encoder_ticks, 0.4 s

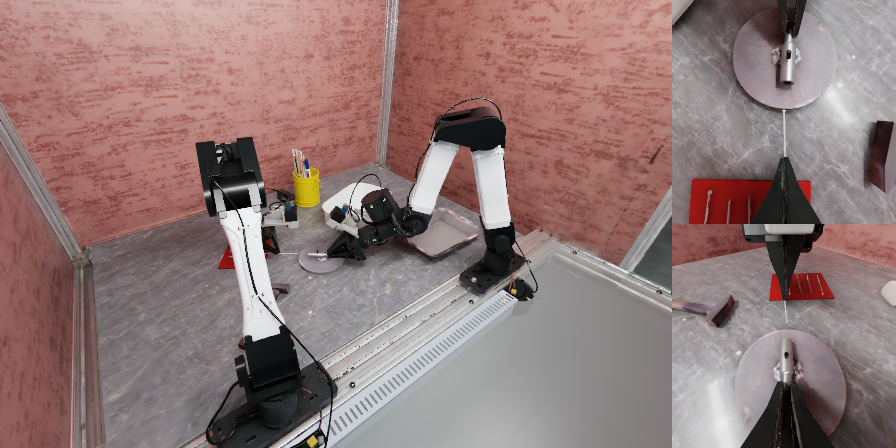R joints 42 110 31 49 -11 -5, 288 5 27, 49 71 -50, 82 -57 0, 11. L joints -13 132 104 -70 26 108, 374 132 37, -25 -39 -89, -86 51 1, 1. Camera -270 375 561, 69 -47 -55, -57 -82 0
2530,3301,2401,2603,1922,1996,11,1895,3553,3227,1254,2345,3281,1

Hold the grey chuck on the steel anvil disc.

2528,3297,2410,2569,1922,1991,0,1892,3565,3228,1261,2358,3283,0
